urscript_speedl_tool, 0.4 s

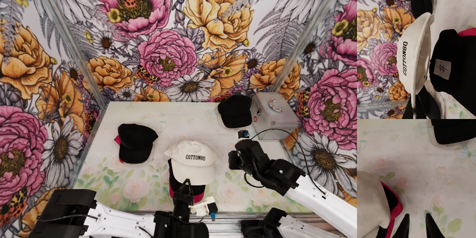R 235 609 313, -10 73 68, 99 11 4, 23. L 37 615 200, 23 15 96, 8 98 -17, 3. Camera 795, 0 76 64, 100 0 0

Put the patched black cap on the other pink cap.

speedl(in_tool([0.058, 0.099, 0.053, -0.28, -0.05, -0.41]), a=5) # right
rq_move(191) # right
speedl(in_tool([-0.001, -0.002, 0.000, -0.01, -0.01, 0.00]), a=5) # left
rq_move(255) # left
